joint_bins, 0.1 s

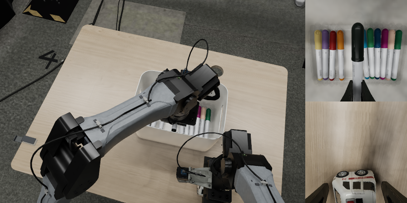R joints 10 90 47 -46 -14 -87, 232 -147 19, -3 23 -97, 99 13 0, 82. L joints -36 122 108 -65 -9 -38, 385 -19 99, 23 1 -97, 5 -100 0, 13. Camera 61 -35 807, 44 12 -89, 27 -96 0

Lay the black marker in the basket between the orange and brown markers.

128 128 128 128 128 128 225 128 130 117 141 128 128 0
